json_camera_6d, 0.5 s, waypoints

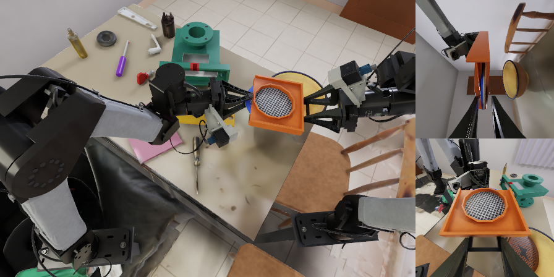R 235 -69 501, -89 4 45, 19 -87 45, 52. L 93 -94 513, 99 -8 7, -3 45 90, 23. Camera 605, 4 -46 -89
{"right": {"position": [0.235, -0.069, 0.501], "rotation": [-0.406, -0.486, -0.774, 0.188, -0.873, 0.449], "gripper": 0.052}, "left": {"position": [0.093, -0.094, 0.513], "rotation": [0.100, 0.892, -0.441, -0.026, 0.445, 0.895], "gripper": 0.023}}

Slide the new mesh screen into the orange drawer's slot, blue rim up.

{"right": {"position": [0.235, -0.069, 0.501], "rotation": [-0.406, -0.486, -0.774, 0.188, -0.873, 0.449], "gripper": 0.012}, "left": {"position": [0.084, -0.095, 0.510], "rotation": [0.102, 0.892, -0.440, -0.027, 0.445, 0.895], "gripper": 0.024}}
